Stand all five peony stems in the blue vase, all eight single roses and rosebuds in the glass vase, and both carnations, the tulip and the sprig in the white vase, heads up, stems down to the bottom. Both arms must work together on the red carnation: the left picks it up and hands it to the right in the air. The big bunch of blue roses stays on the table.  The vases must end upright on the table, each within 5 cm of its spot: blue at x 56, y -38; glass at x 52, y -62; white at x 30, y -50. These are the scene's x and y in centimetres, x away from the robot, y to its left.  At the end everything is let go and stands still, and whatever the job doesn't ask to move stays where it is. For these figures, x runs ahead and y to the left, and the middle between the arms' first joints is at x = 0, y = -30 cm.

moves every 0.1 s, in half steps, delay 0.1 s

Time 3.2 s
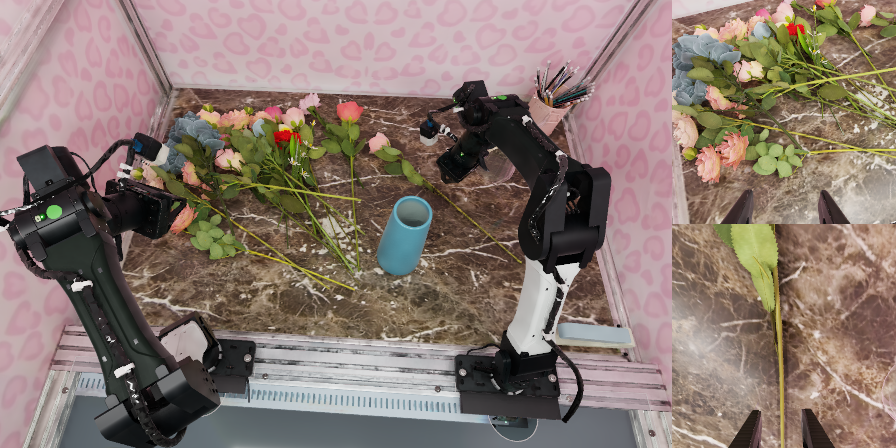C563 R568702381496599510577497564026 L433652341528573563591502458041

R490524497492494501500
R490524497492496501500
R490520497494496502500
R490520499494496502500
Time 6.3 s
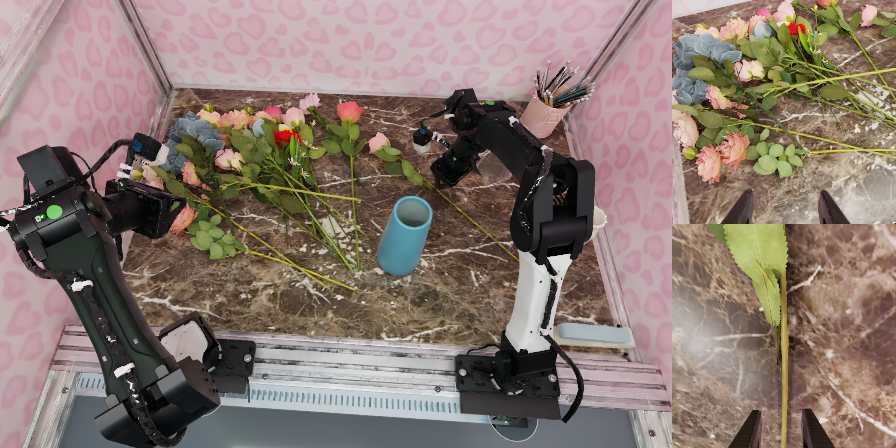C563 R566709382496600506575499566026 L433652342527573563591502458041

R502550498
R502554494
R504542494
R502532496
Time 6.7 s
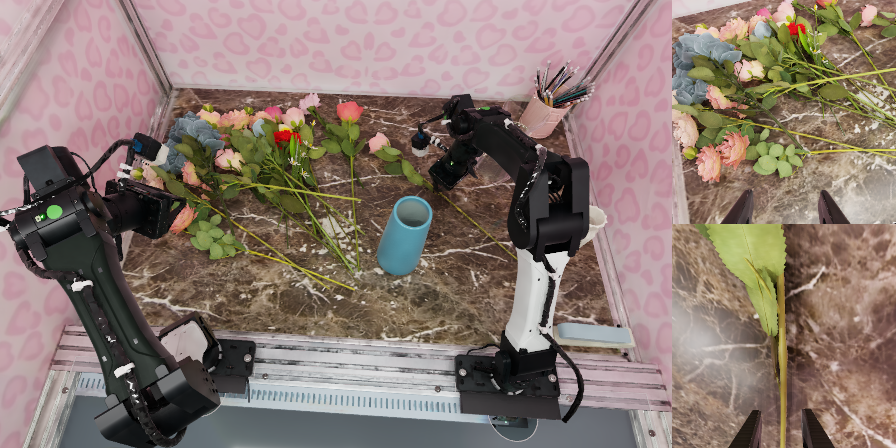C563 R566714383496600505575500566026 L433652342527573563591502458041

R502528500
R502532498
R502534494
R502534494
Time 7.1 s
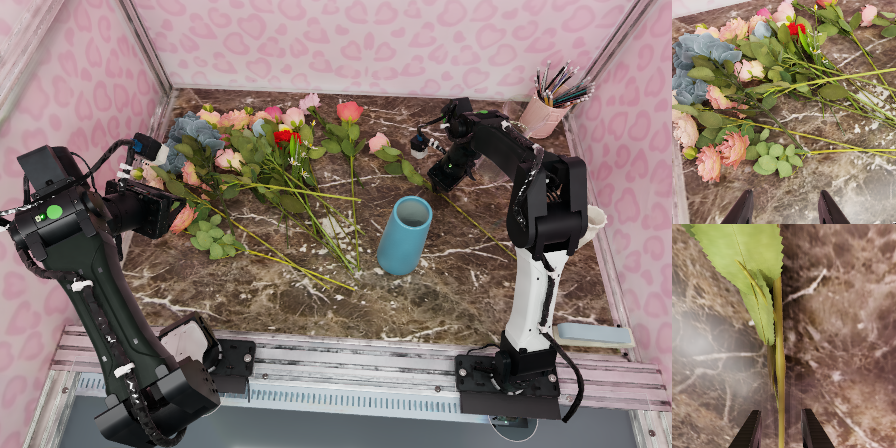C563 R566717383496600506575499566026 L433652342527573563591502458041

R502532494
R502526494
R501522492
R501518492
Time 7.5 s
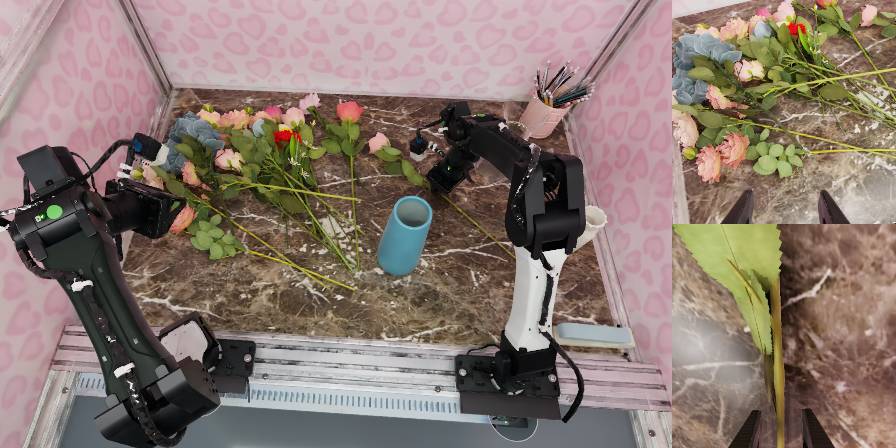C563 R566719384496600506575499566026 L433652342527573563591502458041

R501518492
R501518490
R501514492
R502508496
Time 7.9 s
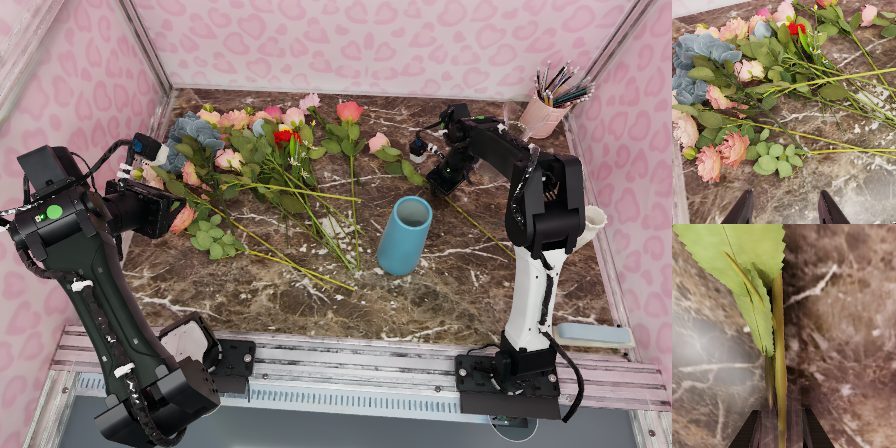C563 R566721383496600505575500566026 L433652342527573563591502458041

hold
hold
hold
hold
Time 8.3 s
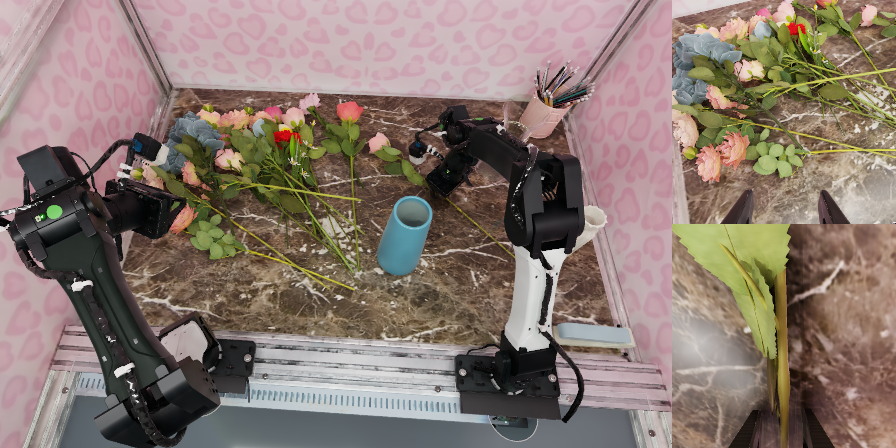C563 R566721383496600505575500566026 L433652342527573563591502458041

R502500498500500498475
R500500498500500498475
R500500498500500500491
hold
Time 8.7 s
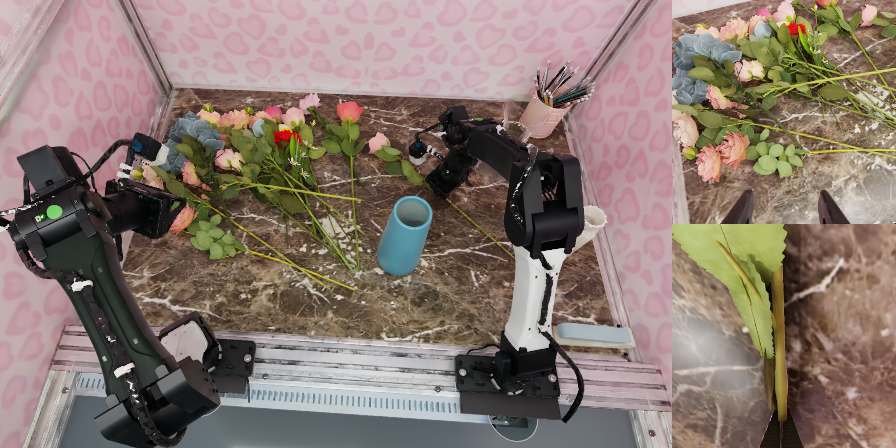C563 R566721383497600505575499566000 L433652342527573563591502458041

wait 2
R502484498502500502500
R502472496504502506500
R501446492509504509500
R501422490515506513500
R498390498523510518500
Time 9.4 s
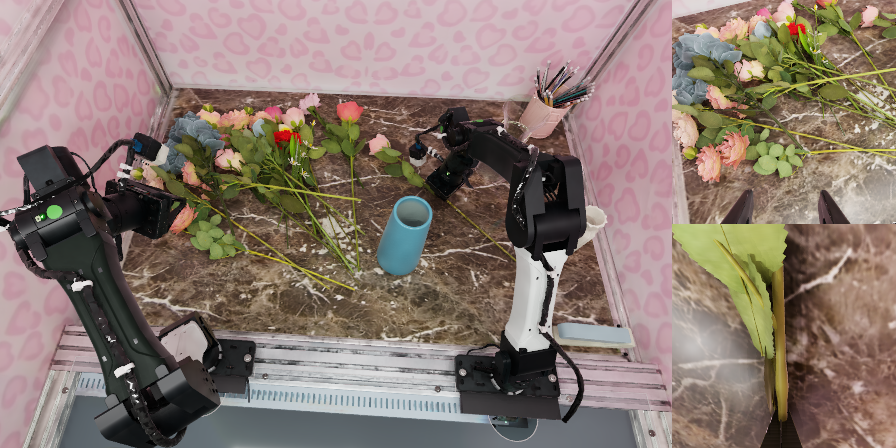C563 R566721381497600505575500566000 L433652342527573563591502458041

R497366508530514524500
R495350516536518525500
R495348516536522527500
R493350513534522527500
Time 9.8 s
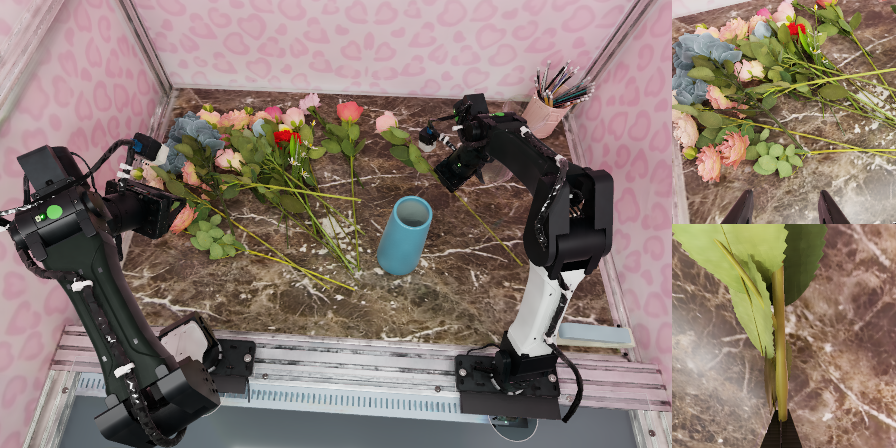C563 R566702381489597520580497559000 L433652342527573563591502458041

R493350513534524527500
R495356512532522528500
R497356516534522525500
R497370518530518524500
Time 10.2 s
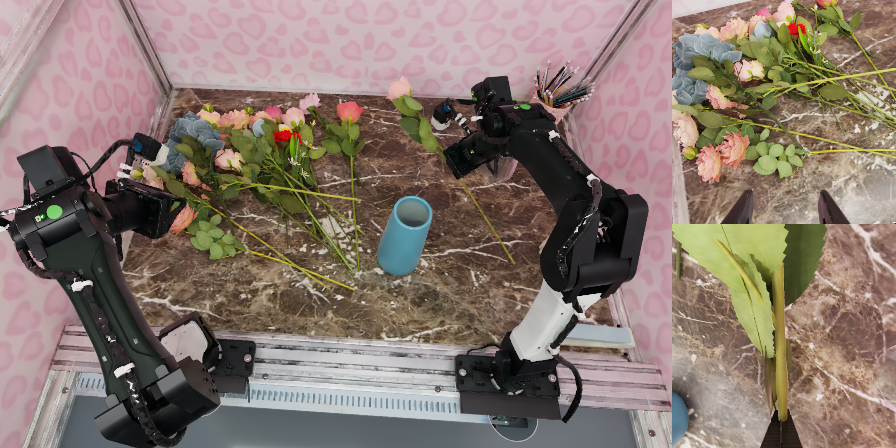C563 R565688382483593531586498551000 L433652342527573563591502458041

R497386518528514520500
R497414516521508514500
R499434512517504511500
R499444510517502509500
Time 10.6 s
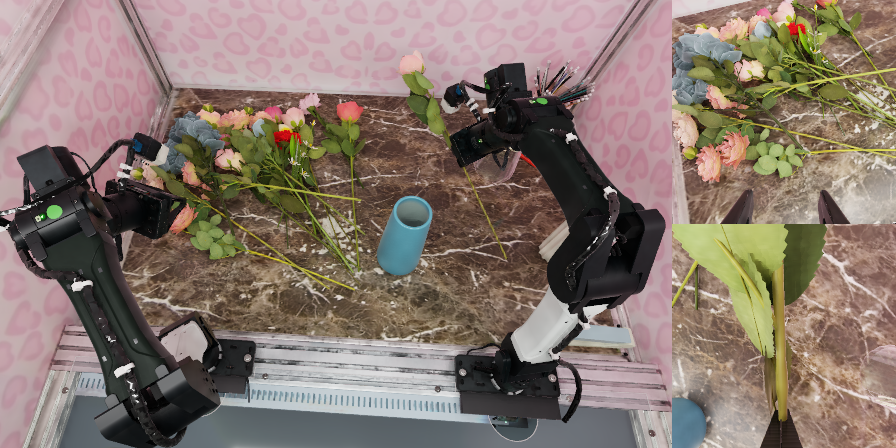C563 R565678383480590539589500545000 L433652342527573563591502458041

R499446510517502507500
R499446512517502507500
R501446512517502507500
R499448512517500507500
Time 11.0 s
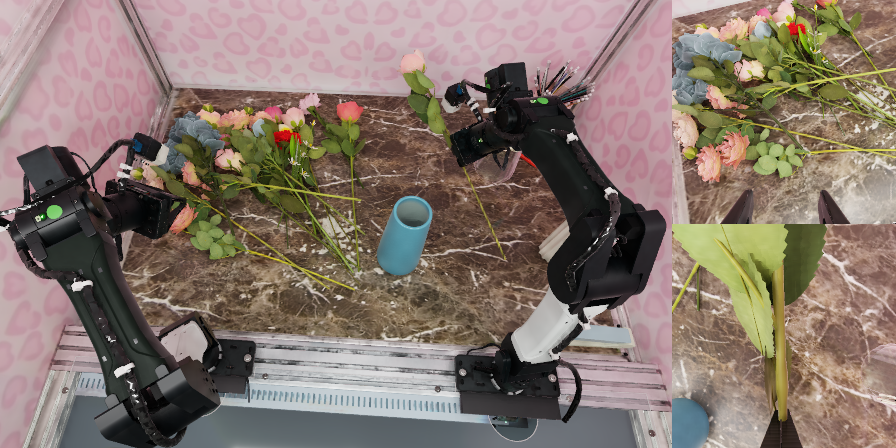C563 R565677383480590539590501544000 L433652342527573563591502458041

R501460510512500505500
R499480508508500503500
R498498506
R498506504
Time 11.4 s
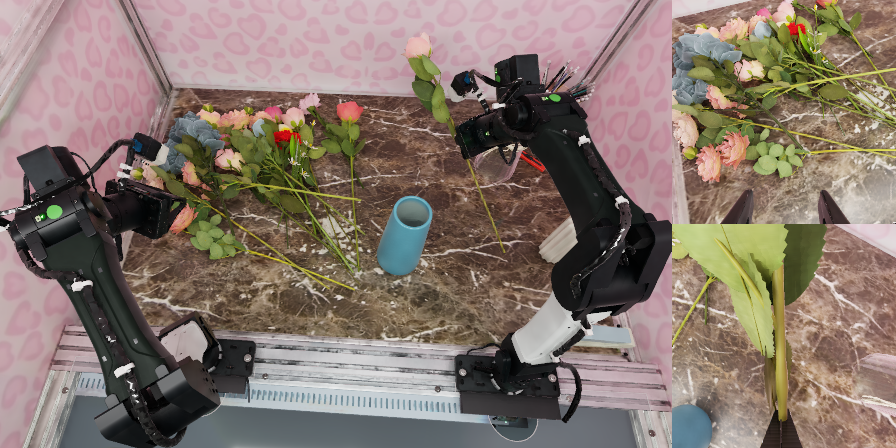C563 R565671384477586545590500544000 L433652342527573563591502458041

R500508502
R500508500
R500508500
R500508500
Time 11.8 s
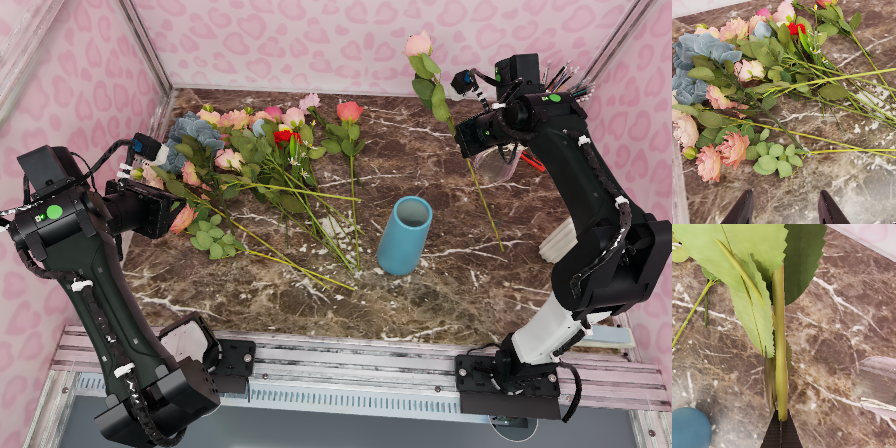C563 R565670385477586546590500544000 L433652342527573563591502458041

R500508500
R500508500
R500508500
R500508498
R500508498
R500508500
R500508500
R500508498
R500508498
R500506500
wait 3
R508480505506504502500
R515456509514506503500
R525418514529512508500
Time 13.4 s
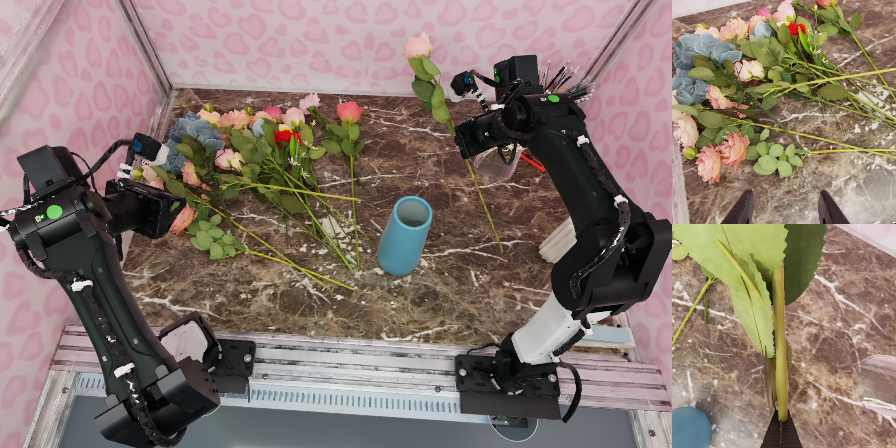C563 R565671385477586546590501543000 L433652342527573563591502458041

R536380521543516511500
R540346521555520514500
R538330521561520515500
R536330521560520517500
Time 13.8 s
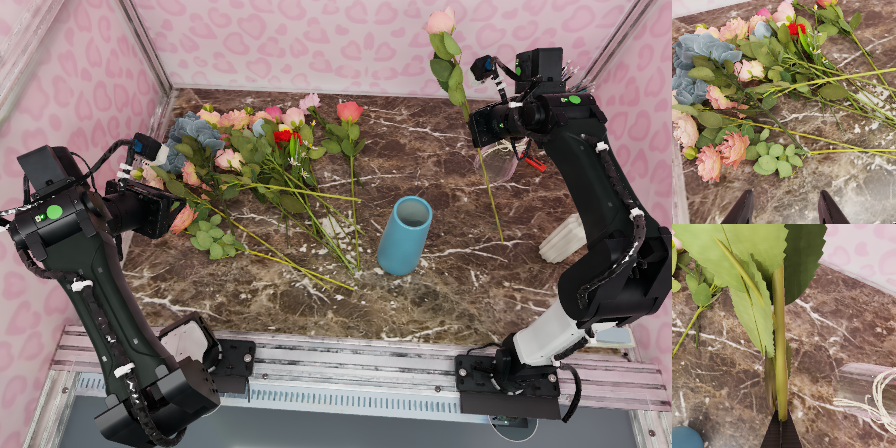C563 R571657389479575563594498534000 L433652342527573563591502458041

R536338523558518518500
R536338525558518518500
R536328523561518515500
R523354512551514512500
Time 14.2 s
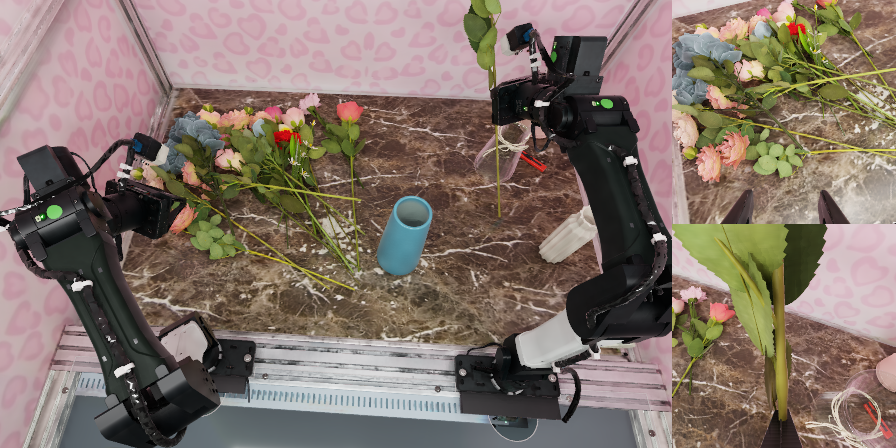C563 R576643393481561577597498525000 L433652342527573563591502458041

R525346508553514512500
R531338508555516512500
R543322511561520513500
R534348503551516510500
